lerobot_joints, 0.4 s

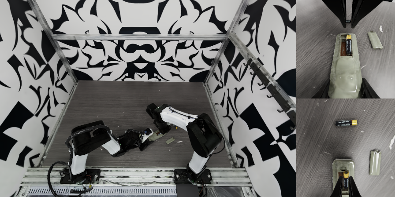R joints 37 99 65 -58 16 97, 261 -164 61, 14 -23 -96, -86 -50 0, 9. L joints -59 115 33 55 0 1, 218 -74 12, 43 -77 -48, -87 -48 0, 50. Camera -135 -49 871, 62 -1 -78, 0 -100 1
{"right_j1.pos": 37.3, "right_j2.pos": 99.1, "right_j3.pos": 65.2, "right_j4.pos": -57.8, "right_j5.pos": 15.6, "right_j6.pos": 97.0, "right_grip.pos": 9, "left_j1.pos": -59.0, "left_j2.pos": 114.9, "left_j3.pos": 33.2, "left_j4.pos": 54.5, "left_j5.pos": 0.4, "left_j6.pos": 0.6, "left_grip.pos": 52}

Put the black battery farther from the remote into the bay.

{"right_j1.pos": 37.3, "right_j2.pos": 100.8, "right_j3.pos": 64.4, "right_j4.pos": -56.7, "right_j5.pos": 18.4, "right_j6.pos": 98.0, "right_grip.pos": 9, "left_j1.pos": -59.0, "left_j2.pos": 114.9, "left_j3.pos": 33.2, "left_j4.pos": 54.5, "left_j5.pos": 0.4, "left_j6.pos": 0.6, "left_grip.pos": 41}
